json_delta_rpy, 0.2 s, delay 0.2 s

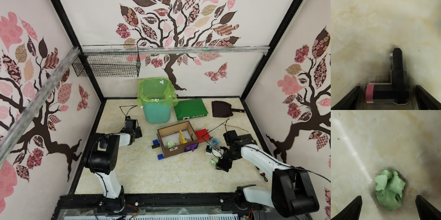R 199 -243 33, 9 22 -97, 90 -43 -1, 80. L 418 291 16, 63 15 -76, 22 -97 -1, 81. Camera -124 62 889, 64 0 -76, -2 -100 -1

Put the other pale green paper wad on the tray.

{"right": {"position": {"x": 0.4, "y": 0.1, "z": -4.6}}, "left": {"position": {"x": -0.2, "y": 0.3, "z": -0.2}}}
